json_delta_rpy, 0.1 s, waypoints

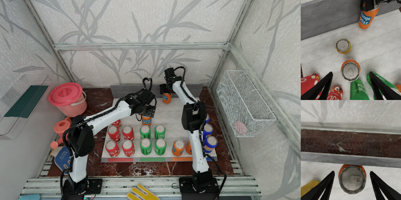R 586 -186 127, 53 3 -85, 6 -100 0, 80. L 383 -32 167, 52 -18 -84, -32 -95 0, 80. Camera -130 -57 877, 64 0 -77, -1 -100 -1

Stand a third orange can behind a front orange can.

{"right": {"position": {"x": 1.0, "y": 1.8, "z": -41.5}, "rotation": {"roll": 0.7, "pitch": 2.1, "yaw": 0.5}, "grip": 0.86}, "left": {"rotation": {"roll": -0.2, "pitch": -0.3, "yaw": -0.2}}}
